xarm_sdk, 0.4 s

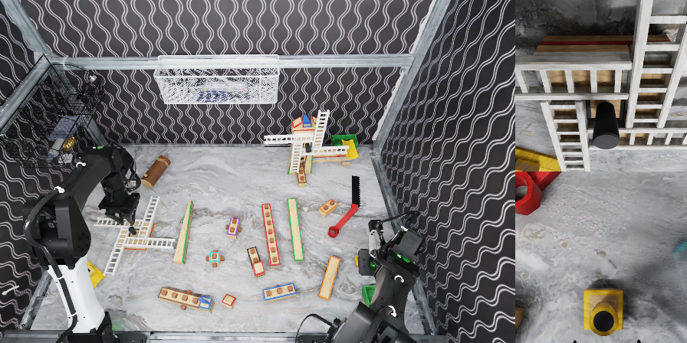R 228 -422 72, 49 -1 -87, -3 -100 -1, 34. L 338 317 103, -26 0 -97, -4 -100 1, 33. Camera -101 -108 914, 62 1 -79, 1 -100 -1
right.set_servo_cartesian([227.5, -422.3, 72.3, -179.5, -29.1, -2.1])
right.set_gripper_position(308)
left.set_servo_cartesian([338.1, 317.0, 103.1, 179.6, 15.0, -2.5])
left.set_gripper_position(300)

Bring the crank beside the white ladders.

right.set_servo_cartesian([238.6, -424.0, 57.3, -180.0, -29.7, -2.0])
right.set_gripper_position(303)
left.set_servo_cartesian([338.0, 317.0, 103.1, 179.6, 15.1, -2.6])
left.set_gripper_position(296)
